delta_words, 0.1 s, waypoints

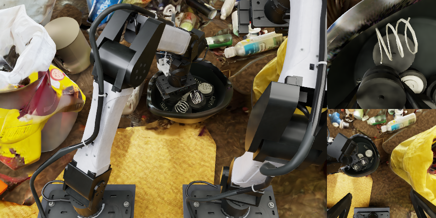R 217 393 522, 1 88 47, 100 -1 1, 92. L 35 714 614, -9 99 14, 89 1 45, 62. Camera 754, 0 79 62, 100 -1 0

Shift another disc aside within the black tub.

R right 0 tipaway 0 L right 11 up 35 away 15 tipaway 0 close 6
